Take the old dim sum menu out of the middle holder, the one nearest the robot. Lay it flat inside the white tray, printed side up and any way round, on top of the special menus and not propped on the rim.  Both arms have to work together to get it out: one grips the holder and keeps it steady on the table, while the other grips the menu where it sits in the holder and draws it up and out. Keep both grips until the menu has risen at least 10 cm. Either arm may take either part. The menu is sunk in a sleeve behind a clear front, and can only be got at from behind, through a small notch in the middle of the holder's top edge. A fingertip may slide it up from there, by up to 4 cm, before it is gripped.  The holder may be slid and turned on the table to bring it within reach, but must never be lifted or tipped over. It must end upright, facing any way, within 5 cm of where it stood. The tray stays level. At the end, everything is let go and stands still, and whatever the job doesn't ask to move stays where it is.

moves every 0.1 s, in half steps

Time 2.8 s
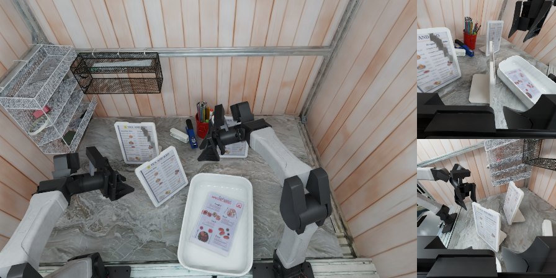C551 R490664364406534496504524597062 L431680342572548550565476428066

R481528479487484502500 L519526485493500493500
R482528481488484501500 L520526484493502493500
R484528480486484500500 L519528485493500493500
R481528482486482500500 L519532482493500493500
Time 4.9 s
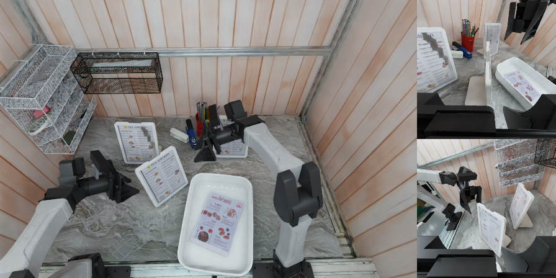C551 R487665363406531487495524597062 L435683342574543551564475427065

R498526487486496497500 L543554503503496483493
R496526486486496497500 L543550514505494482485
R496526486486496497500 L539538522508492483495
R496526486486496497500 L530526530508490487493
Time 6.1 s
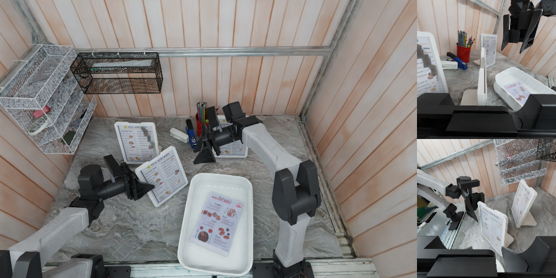C551 R486667362406532485494527596062 L447688348579526556562476425049

R501510494 L507542496487494499500
R500510493 L502542492486494500500
R501510494 L498540489487494502500
R501510494 L499542488487494502500
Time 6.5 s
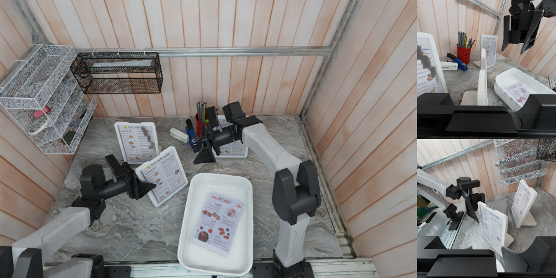C551 R486667362406532485494527596062 L448688349578526557562476425049

R501510494 L498542487486496500500
R501510494 L498542487484496501500
R501510494 L498542487484496501500
R501510494 L498542487484496501500
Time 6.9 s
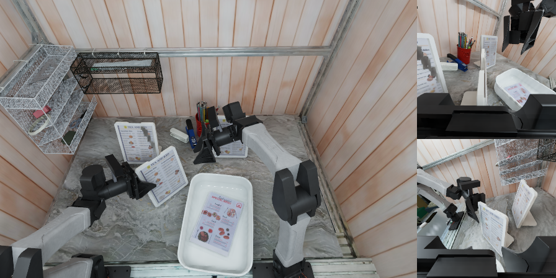C551 R486666362406531485494527596062 L448688349578525557562476425049

R501510494 L498542487484496501500
R499510496 L498544487484496501500
R501510497 L498542487484496501500
R501510497 L498538487486496500500
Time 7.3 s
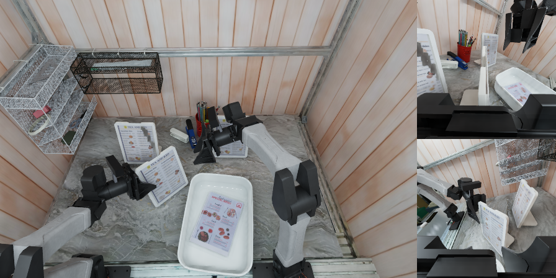C551 R486667362406531484493528596062 L448690349578527557563475426049

R501510497 L499530488488498501500
R501510497 L499530488488498501500
R501510497 L498530489489498502500
R501508497 L499530488489498502500
R501508497 L499530488489498502500
R501508497 L499528488489498502500
R501508497 L498528489489498502500
R501508497 L498530489488498501500
R501508497 L498530489488498501500
R501508497 L498528489489498502500
R501506497 L498528489489498502500
R501506497 L499528488489498502500
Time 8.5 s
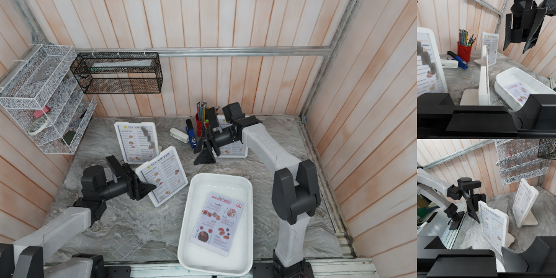C551 R486667362406531484493528596062 L448690349578527557563475426049

R501504497 L498528489489498502500
L498528489489498502500
L498528489489498502500
L499528488489498502500
L498528489489498502500
L499528488490498499500
L499526488490498499500
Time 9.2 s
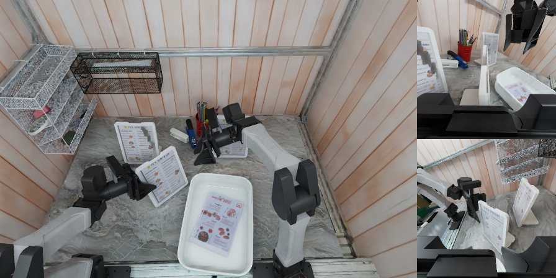C551 R486668362406532484493529596062 L448690349578527557563474427049

L499526488491498501500
L500520493493498500500
L498518494493498500500
L500518493493498500500
L500518493493498500500
L500518493493498500500
L500518493493500500500
L500518493493500500500
L500516493494500502500
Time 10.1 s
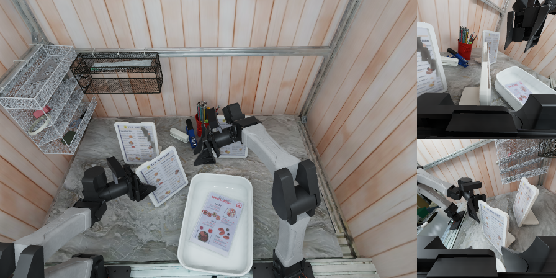C551 R486668362407532484493529595062 L448692348577528557563473427049

L498514494
L500514493
L500514493
L500514493
L498514494
L498514494
L498514494
L498514494
L498514494
L499512496
L499510496
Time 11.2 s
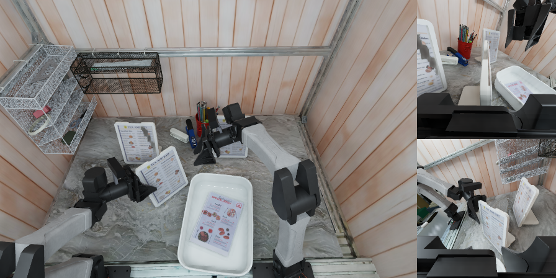C551 R486668362407532484493529595062 L448692348577529557563472428049

L501506497
L501506497
L501506497497500499460
L501504497497500499460
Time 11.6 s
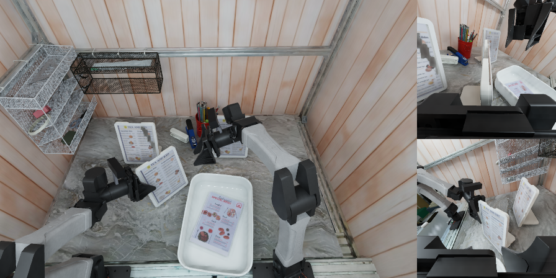C551 R486668362407532484493529595062 L448693348577529557564472428025

L501504497497500499465
L501502497500500500486
L501502497500500500489
L501502497499500498489
L501500497499500498489
L498502497497508499490
L493502497496516501490
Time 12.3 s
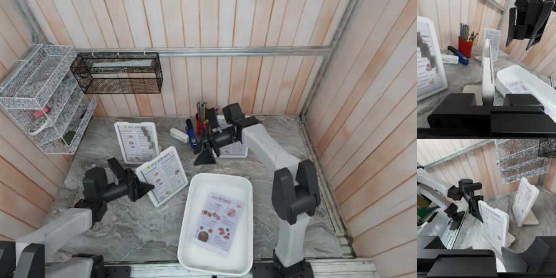C551 R486668362407532484493529595062 L448693348577529556563472428012

L487500499494528499490
L486498500494540499490
L483496497496550498490
L486494493497556495490
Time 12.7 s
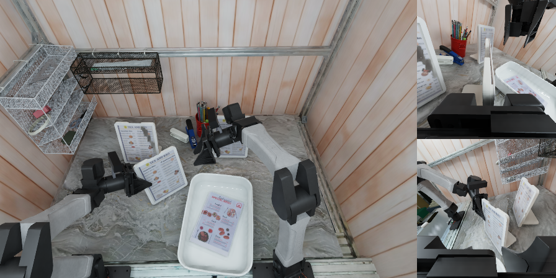C551 R486668362407532484493529595062 L444693351585531543551472419012

L488490486497560492490
L490486482496562491490
L494482477498558489490
L498480472497552488490
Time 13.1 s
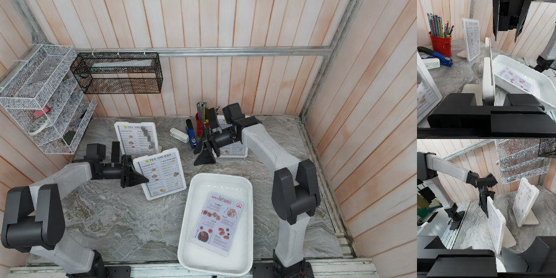C551 R486668362407532484493529595062 L442693354593532518527472408012

L501478466497540488490
L503480464496532491490
L504482466496528493490
L504488478499518496490
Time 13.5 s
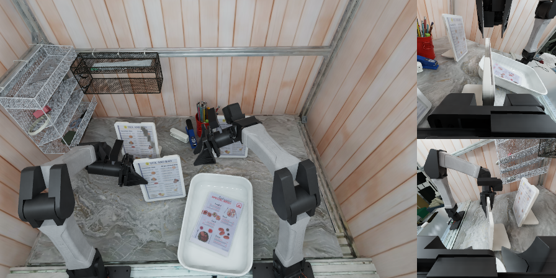C551 R486668362407532484493529595062 L441693352595530501510472405012

L501494490501510497490
L500498493
hold
hold
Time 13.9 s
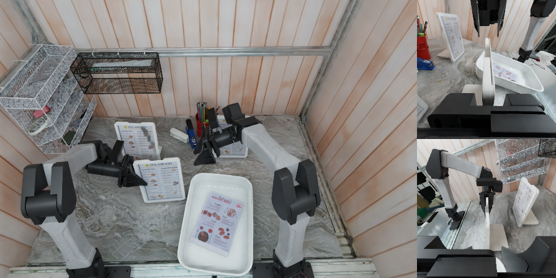C551 R486668362407532484493529595062 L441693351595530499507472404012

hold
L501498504
L501498504
L499498506
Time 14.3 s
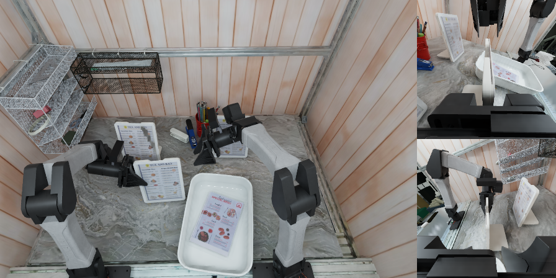C551 R486668362407532484493529595062 L442693351596529498507472404012

L498498504
L498498504
L499498506
L499498506
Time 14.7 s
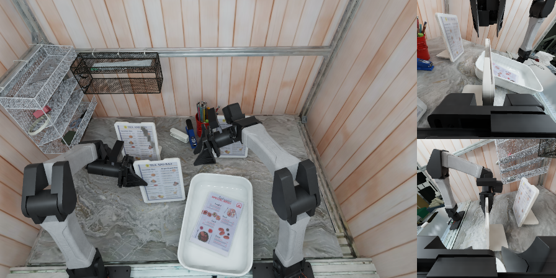C551 R486668362407532484493529595062 L442693350596529498507472404012

L499498506
L499498506
L499498506
R487496499 L499498506
R476494500 L499498506
R448486499 L499498506
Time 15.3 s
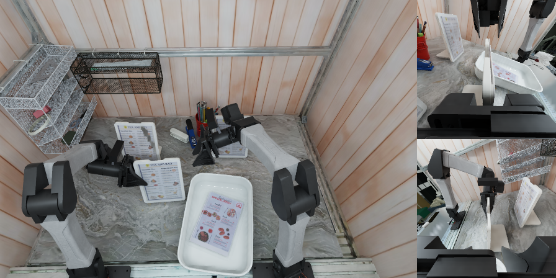C551 R485668360407532482492530595062 L442693351596529498507471404012

R426480504 L499500503
R438480512
R435478522506506501490
R437478532506508501490
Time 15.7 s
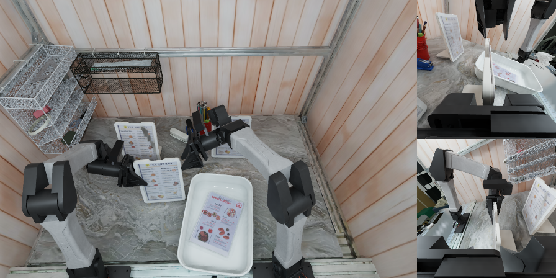C551 R475666356408531478489533594052 L441693351596529498507471404012

R435476536507510500500
R446482531508508502500
R444486524511506502500
R440490519509502503500 L507500500
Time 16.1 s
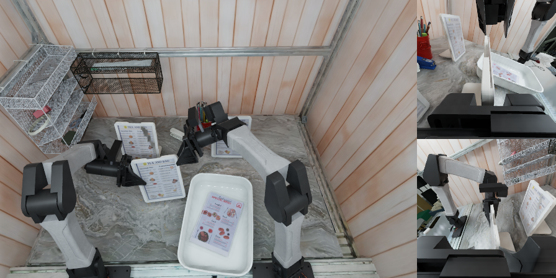C551 R472664358407533482494534594052 L440693351596529500509471405012

R436490516511502505500 L507500500
R434492513512498507500 L509500499
R433494509512498507500 L511498498
R435496507512496507500 L511498498
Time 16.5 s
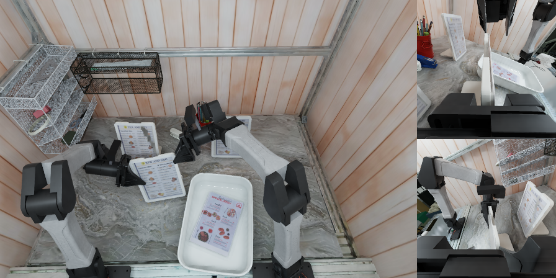C551 R470663359407534485497534594052 L439693352596529501510470405012

R433498504512494507500 L512498497
R432500503510492508500 L515498497504504499490
R430500499510492508500 L515498497504504499490
R433502497509492506500 L517498496504506499490
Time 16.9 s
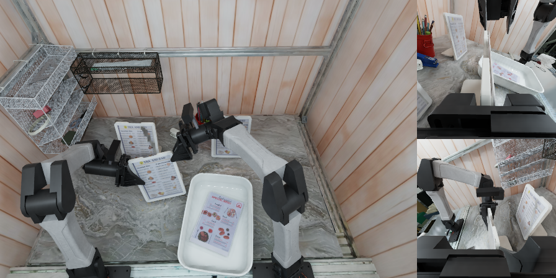C551 R467662360407534486498532595052 L439694352596529501511469405012

R438506494509492506500 L517496496506506498490
R442508493507490507500 L518496495506506498490
R446510491506490506500 L518496495506506498490
R447510492506490506500 L520496494506506498490
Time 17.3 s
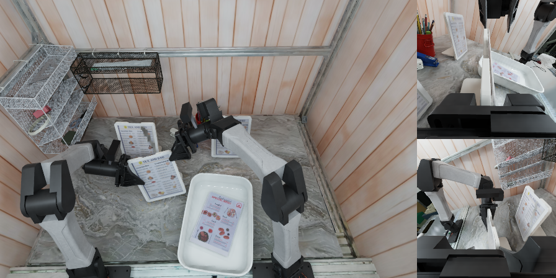C551 R467661361407534487498531595052 L439694352596530501511469405012

R448510491506490506500 L520496494506506498490
R448510491506490506500 L520496494506506498490
R448510491506490506500 L520496494506506498490
R448510491506490506500 L520496494506506498490
R448510491506490506500 L520496494506506498490
R448510491506490506500 L520496494506506498490
R448510491506490506500 L520496494506506498490
R448510491506490506500 L520496494506506498490
R448510491506490506500 L520496494506506498490
R500500500500500500500 L520496494506506498490
L520496494506506498490
L520496494506506498490
R496502498 L518496495506506498490
R496502498 L518496495506506498514
R496500498 L518496495506506498507
R496502498 L520496494506506498506
L509496499506502498494
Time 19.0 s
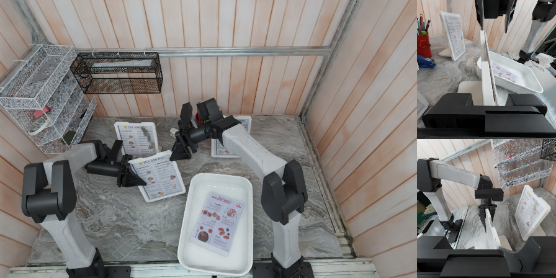C551 R467661361407535487499532595052 L441694351596529499509469405017

R493498497 L504498499
R493498497 L504496499
R493498497 L504498499
R498498497 L504496499
R503498498 L504496499506502498500
R511498498 L504496499
R518498498 L504496499
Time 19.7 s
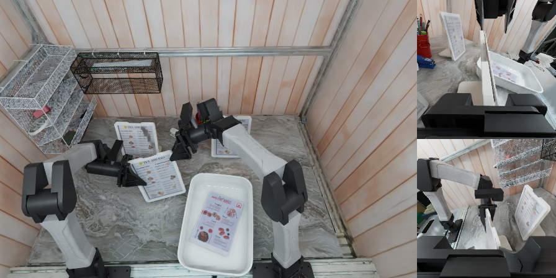C551 R467662361407535487498532595052 L441694351596529499508470405018

R518498498 L504498499
R522496500 L504498499
R524496500 L502498499
R526496502
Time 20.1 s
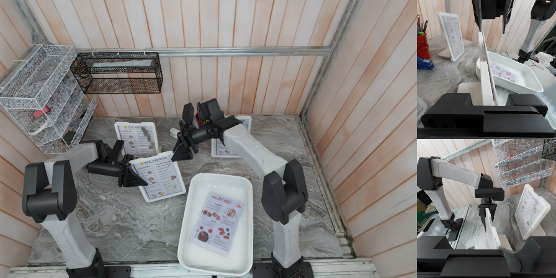C551 R468662361407534486497531595052 L442694351596529498507471405019

R528494505500500500511
R527494508500500500511 L497496499
R524494508500502500506 L497496499
R519490511 L496496501
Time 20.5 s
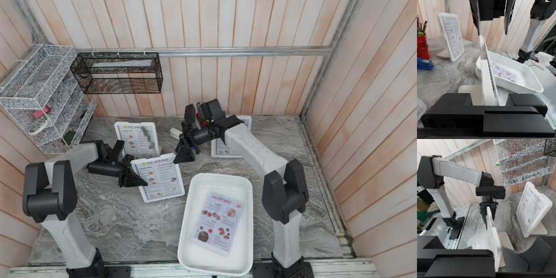C551 R470663360408535484496533594063 L442694351596529498507471405019

R514488510 L496496501
R514488510 L496496501
R514488510 L497496499
R514488510 L496496501
R514488510 L497496499
R514488510 L496496501
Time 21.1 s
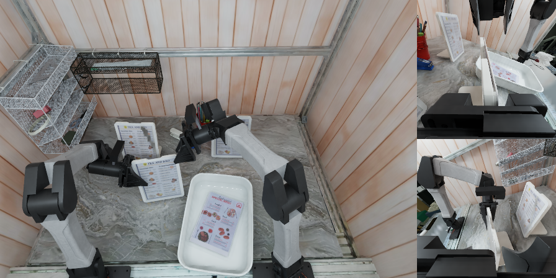C551 R471663360407535484496533594063 L442694351596529498507471404019

R511488509 L496496501
R509488506 L496496501
R504488502 L496496501
R500488500 L496496501
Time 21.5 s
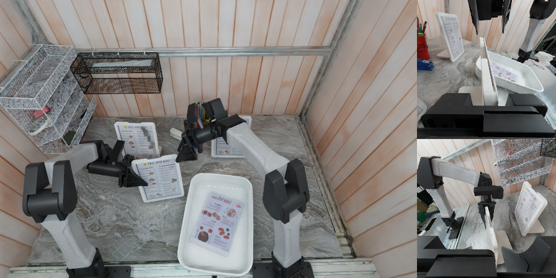C551 R472663362407535485497533594063 L442694351596529498507472404019

R500488500 L497496499
R500488500 L497496499
R500488500 L500496500
R500488500 L500494500
R500488500 L500496500
R500488500 L498496501
R500488500 L498496501
R500490500 L498494501
R500490500 L500494500500498500482
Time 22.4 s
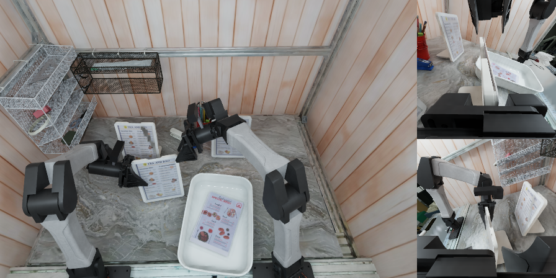C551 R472663362407535485497533594063 L442694351596529498507472404016

R500490500 L500496500500498500482
R500490500 L499494498500498500488
R500490500 L498494501500498500488
R500490500 L498494501500498500488
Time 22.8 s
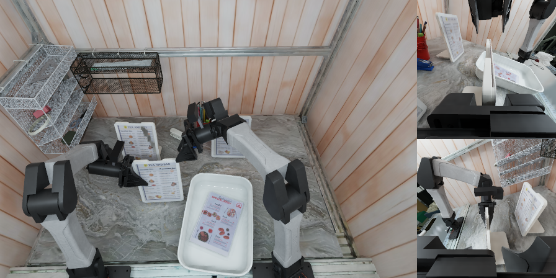C551 R472662361407534485497533594063 L442694351596528498507472404013

R500494500 L498494501
R500496500 L498494501
L498494501
L498494501
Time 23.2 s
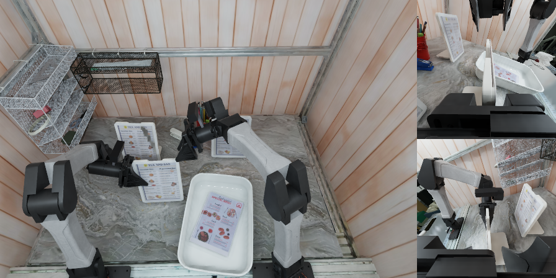C551 R472662361407534486497532595063 L442694351596528498507472404013

L498494501
L498494501
L500494500
L500494500
L500496500
L498496501
L498496501
L498496501
L498496501
R488502501501498502500 L498496501
R478504500502496503500 L500494500
R460506498503496505500 L500496500
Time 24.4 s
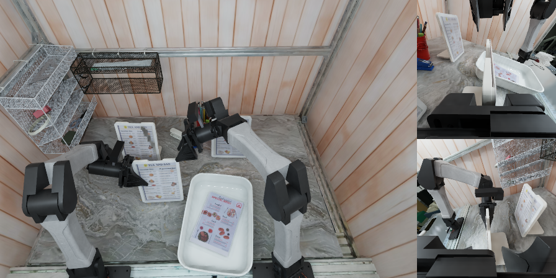C551 R472661361407534486497532595063 L442694351596528498507472404013

R447506500503494505500 L500496500
R441508499503494505500 L498496501
R444514499502496503494 L500496500
R452526508498500501494 L500496500
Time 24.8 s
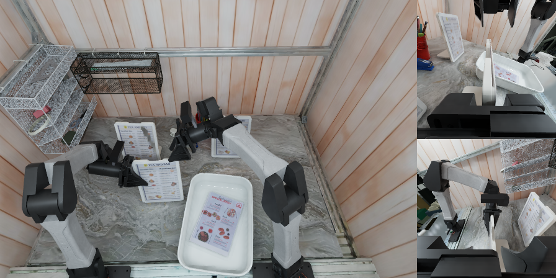C551 R466658358406531483491527596056 L442694351596528499507471404013

R457536512496504498500 L500496500
R461540514495504496500 L500496500
R463542513494506494500 L500496500
R464542515494506494500 L500496500
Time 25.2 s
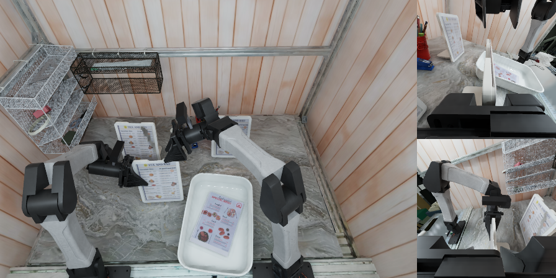C551 R462658357406530482490527596056 L442694351596529499507471404013

R464540515494506494500
R467540515495506496500
R471538517495506496500
R475538517497506495500
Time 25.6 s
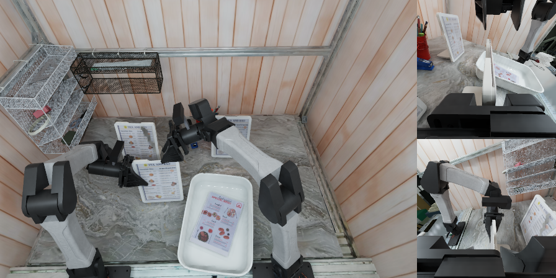C551 R460658357406530482490527596056 L442694351596529499507471405013

R481540518496506493500
R482540517494504494500
R482540517494504494500
R481540515494504494500
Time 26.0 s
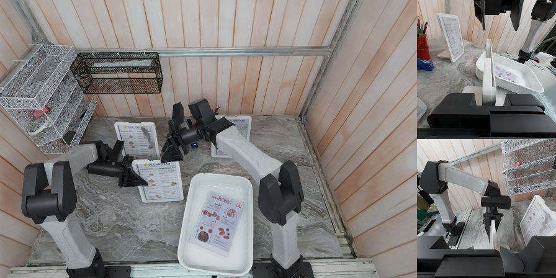C551 R460658358406530483491527596056 L442694351596529499507471404013

R483540514494504494500
R483538514494504494500
R483538514494504494500
R483538514494504494500
R483538514494504494500
R483538514494504494500
R485534513497504495500
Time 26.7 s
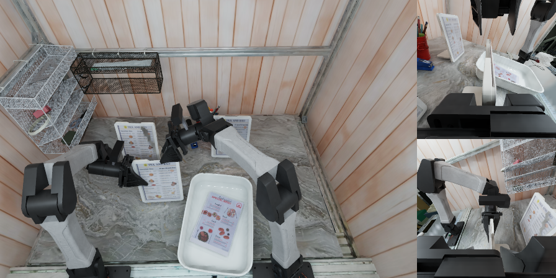C551 R459661359407531483492529595056 L442694351596529499507471404013

R491522508
R496506505
R498496504
hold
